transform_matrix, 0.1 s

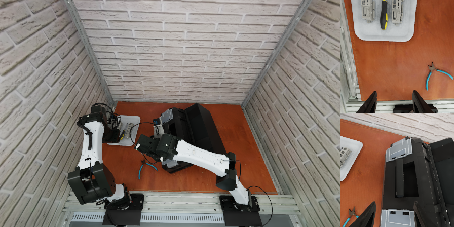R 259 110 274, 81 -1 -59, 13 -97 20, 53. L 264 384 201, 17 0 -99, -1 -100 0, 48. Camera -104 79 884, 64 -1 -77, 1 -100 2
right matrix: 0.576 0.132 0.806 0.259 0.237 -0.971 -0.011 0.110 0.782 0.197 -0.591 0.274; gripper: 0.053
left matrix: 0.986 -0.008 0.166 0.264 -0.008 -1.000 0.001 0.384 0.166 -0.002 -0.986 0.201; gripper: 0.048

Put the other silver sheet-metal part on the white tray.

right matrix: 0.586 0.137 0.799 0.260 0.325 -0.943 -0.076 0.102 0.743 0.304 -0.597 0.258; gripper: 0.054
left matrix: 0.986 -0.009 0.166 0.264 -0.009 -1.000 0.000 0.383 0.166 -0.001 -0.986 0.201; gripper: 0.049
